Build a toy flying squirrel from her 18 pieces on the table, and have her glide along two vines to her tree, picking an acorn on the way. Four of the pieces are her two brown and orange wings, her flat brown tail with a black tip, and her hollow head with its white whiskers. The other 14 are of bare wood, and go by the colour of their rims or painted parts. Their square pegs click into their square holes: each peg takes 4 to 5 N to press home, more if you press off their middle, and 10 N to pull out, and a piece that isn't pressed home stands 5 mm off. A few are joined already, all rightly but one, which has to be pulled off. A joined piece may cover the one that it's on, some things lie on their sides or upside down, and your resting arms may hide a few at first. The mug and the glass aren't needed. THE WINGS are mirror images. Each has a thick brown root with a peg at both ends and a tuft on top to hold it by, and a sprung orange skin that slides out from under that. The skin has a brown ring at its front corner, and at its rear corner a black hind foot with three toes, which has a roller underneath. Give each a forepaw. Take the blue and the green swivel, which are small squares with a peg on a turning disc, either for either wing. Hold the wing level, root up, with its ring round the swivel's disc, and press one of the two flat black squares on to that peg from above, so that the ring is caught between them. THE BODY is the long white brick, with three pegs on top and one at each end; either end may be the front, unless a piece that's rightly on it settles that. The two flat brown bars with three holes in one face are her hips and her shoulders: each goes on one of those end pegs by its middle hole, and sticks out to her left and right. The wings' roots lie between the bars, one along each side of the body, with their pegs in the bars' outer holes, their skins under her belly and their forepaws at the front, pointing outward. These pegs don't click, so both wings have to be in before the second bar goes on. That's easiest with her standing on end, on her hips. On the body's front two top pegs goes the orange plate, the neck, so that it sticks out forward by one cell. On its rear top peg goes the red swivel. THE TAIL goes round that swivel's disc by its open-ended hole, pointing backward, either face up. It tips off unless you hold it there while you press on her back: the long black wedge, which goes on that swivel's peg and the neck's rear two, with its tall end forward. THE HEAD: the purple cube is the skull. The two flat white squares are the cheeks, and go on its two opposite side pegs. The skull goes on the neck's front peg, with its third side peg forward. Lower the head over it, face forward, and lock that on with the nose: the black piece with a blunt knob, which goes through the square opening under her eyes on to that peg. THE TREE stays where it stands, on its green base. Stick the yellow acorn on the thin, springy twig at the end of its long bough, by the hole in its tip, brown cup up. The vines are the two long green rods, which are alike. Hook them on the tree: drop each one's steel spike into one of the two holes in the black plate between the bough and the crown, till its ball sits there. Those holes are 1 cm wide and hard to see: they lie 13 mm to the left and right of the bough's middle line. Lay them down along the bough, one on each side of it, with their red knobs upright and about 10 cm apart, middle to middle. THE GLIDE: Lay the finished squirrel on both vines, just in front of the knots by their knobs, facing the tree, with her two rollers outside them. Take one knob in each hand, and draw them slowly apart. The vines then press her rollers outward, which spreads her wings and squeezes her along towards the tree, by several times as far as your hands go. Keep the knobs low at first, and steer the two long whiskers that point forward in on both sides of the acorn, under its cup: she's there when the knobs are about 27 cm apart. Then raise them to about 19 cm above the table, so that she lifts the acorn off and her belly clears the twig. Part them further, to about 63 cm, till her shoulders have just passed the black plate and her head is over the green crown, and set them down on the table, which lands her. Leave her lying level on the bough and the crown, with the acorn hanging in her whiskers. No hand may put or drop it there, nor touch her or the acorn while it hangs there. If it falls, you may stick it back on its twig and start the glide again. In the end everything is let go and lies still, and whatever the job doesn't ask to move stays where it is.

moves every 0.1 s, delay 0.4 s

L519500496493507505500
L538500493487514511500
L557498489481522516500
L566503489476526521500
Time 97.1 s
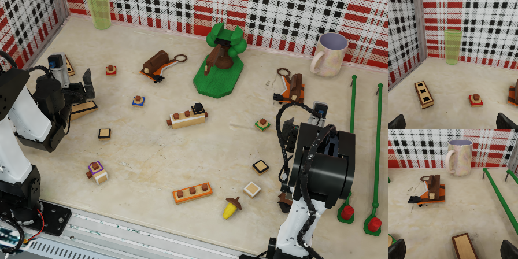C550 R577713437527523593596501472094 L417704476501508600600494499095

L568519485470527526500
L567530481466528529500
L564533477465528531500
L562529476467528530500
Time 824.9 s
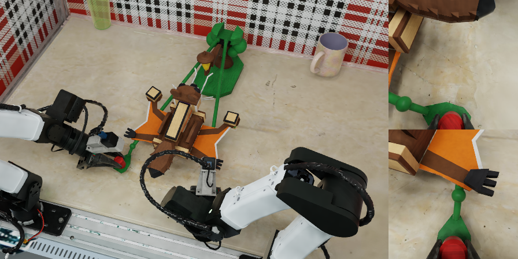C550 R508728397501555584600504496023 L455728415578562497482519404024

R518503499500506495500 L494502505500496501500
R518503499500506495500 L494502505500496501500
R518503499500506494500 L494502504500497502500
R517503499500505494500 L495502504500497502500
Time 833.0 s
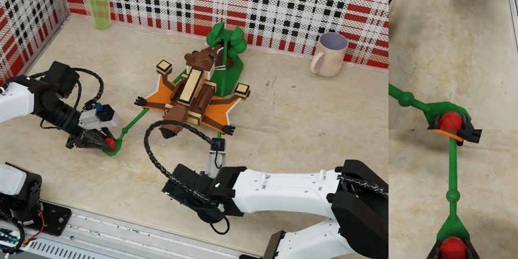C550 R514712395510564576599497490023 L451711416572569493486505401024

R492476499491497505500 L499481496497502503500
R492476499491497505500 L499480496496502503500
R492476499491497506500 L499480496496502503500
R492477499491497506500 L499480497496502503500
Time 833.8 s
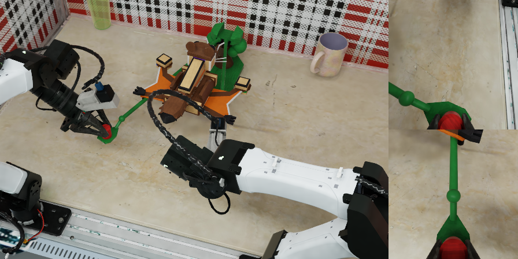C550 R514700395509572569600496491023 L451699417567573488487496401024

R491483499493497505500 L500486496497501502500
R491485499493497506500 L500488496498501502500
R491488499494497506500 L500491496
R490490499495497507500 L500493496
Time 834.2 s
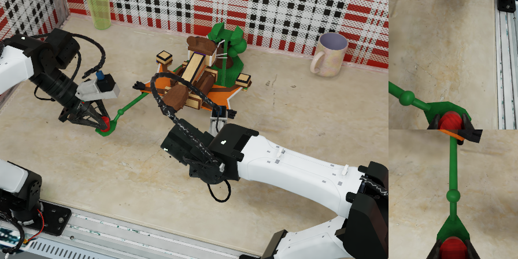C550 R514694395509575565599496491023 L451693417565574485487491401024

R490493499495496506500 L500496497
R489494498496496507500 L500497496
R488495498496496507500 L500498496
R488495499496497507500 L500498496
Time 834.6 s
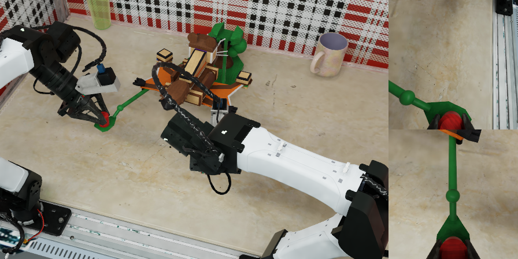C550 R515690396510577563599495490023 L451689417564575484489489401024

R488495498496497507500 L500498496
R488495498496497507500 L500498496
R488495498496497508500 L500498496
R488495498496497508500 L500498496
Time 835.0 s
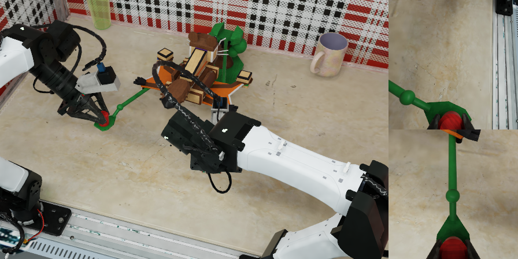C550 R515690396511577562599494490023 L451689417563576484489488401024

R488495498496497508500 L500498497
R488495498496497508500 L501498498
R488495498496497508500 L501498498
R488497498497497507500 L501498498
R488499498497497506500 L501499497
R489500498497497505500 L501498497
R489500498497497505500 L501499497
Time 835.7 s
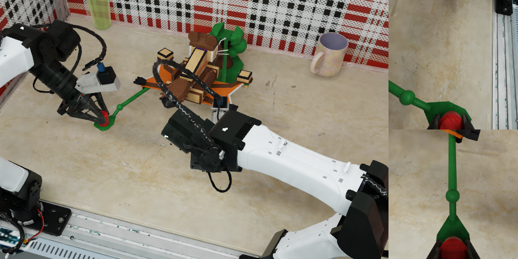C550 R515689396510578562599495490023 L451689417563576484489489401024

R490501498498497505500 L501499497
R490501497498497505500 L501499497
R490501497498497505500 L501499497
R491502497498498505500 L501499498
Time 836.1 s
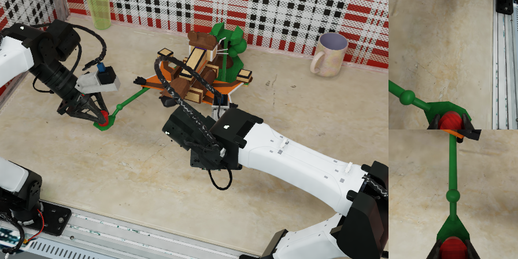C550 R514688396509578561599496491023 L450689417563576484489489401024

R492502497498498505500 L500499498
R493502497498499505500 L499499499500501499500
R494502497498500504500 L498498500
R497502497498501504500 L497498501500499499500
R499502497498502504500 L496498502500498500500
R502502496498504503500 L494498503500497500500
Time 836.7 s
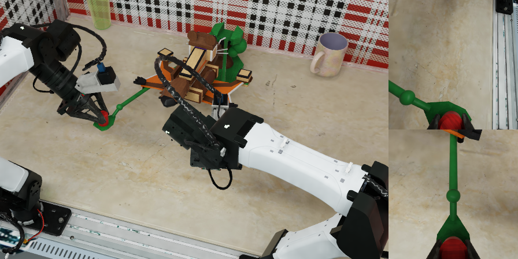C550 R514688396509579561600496491023 L450689417563576484489489401024

R505502496498505503500 L492498504500496500500
R508502496498507502500 L491498505500495500500
R510502496498508501500 L491498506500494500500
R511501496498508501500 L491498506500494500500
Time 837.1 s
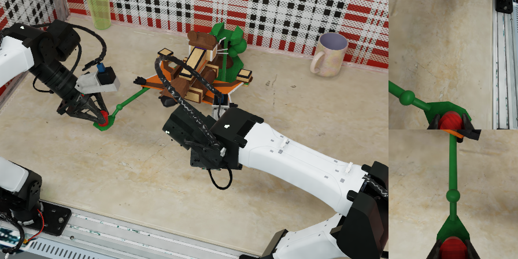C550 R515688396509579561599496490023 L450689418563576484488489401024

R512501496498508500500 L491498506501494501500
R512501496498508500500 L491499506501494501500
R512501496499508499500 L490499507501494501500
R512502496499508499500 L489499507501493501500
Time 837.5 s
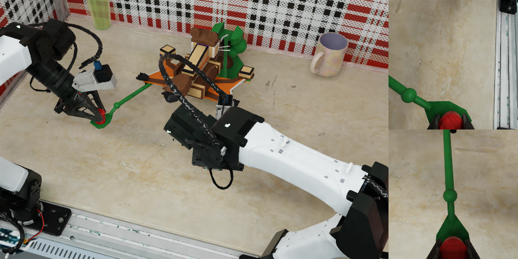C550 R516688396511579560599498485023 L448689419563576487492489401024

R512502496499508499500 L489499508501493501500
R513501496499508499500 L490499507502493502500
R513501496499507498500 L490499507502493502500
R513501496499506498500 L490499508502493502500
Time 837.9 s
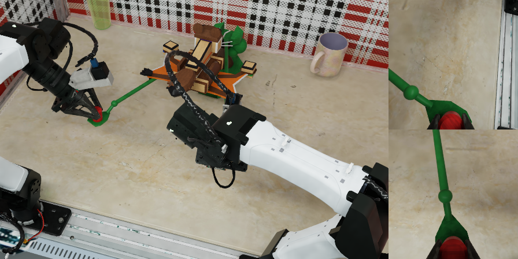C550 R519688396516579559597497478023 L446689421563577489497489401024

R512501496499506498500 L489499509501493502500
R513501497499506499500 L489499509501493501500
R513501497499506499500 L489499509502493502500
R512501497499505499500 L489499509502493502500
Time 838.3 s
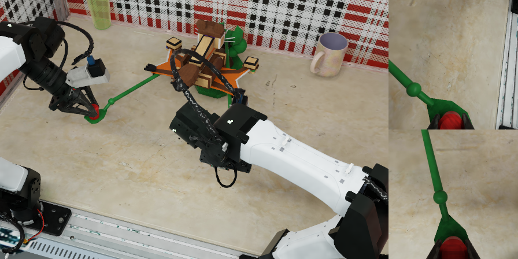C550 R523688395521579558596496471023 L444689423563577493502490401024

R511501497499505499500 L490499509502493502500
R511502497499505499500 L489499510502492502500
R511502497499506500500 L489499510502492502500
R511502497499505500500 L488499510502492502500
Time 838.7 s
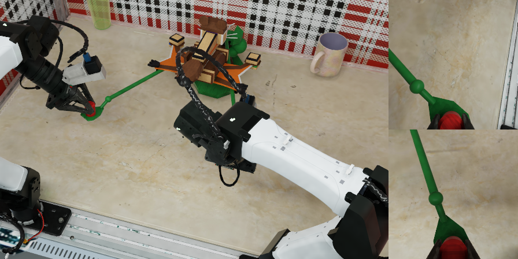C550 R527688395525579556594495465023 L442689425563577497507490401024

R510502497500505500500 L489499510502492502500
R507502497500503500500 L491499508502493502500
R507503497500503499500 L491499508502493502500
R508503497500504499500 L491499508502493502500
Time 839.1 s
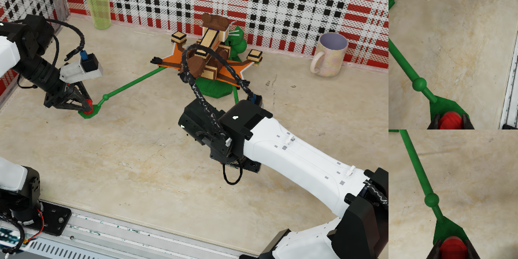C550 R530688396529579554591493460023 L440689427563578500511491401024

R509503497500505499500 L490499509502493502500
R508503497500504499500 L491499508502493502500
R507503497500503499500 L492499507502494502500
R505503497 L492499506501495502500
